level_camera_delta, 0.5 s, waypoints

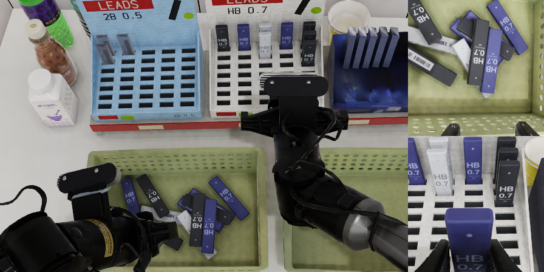R 58 703 419, 3 49 87, 100 2 -4, 19. L -144 694 210, 30 89 34, 94 -33 4, 30. Camera 879, -9 89 45, 99 10 0

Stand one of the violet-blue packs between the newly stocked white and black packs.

R501518537502499498488 L491503512509504510499
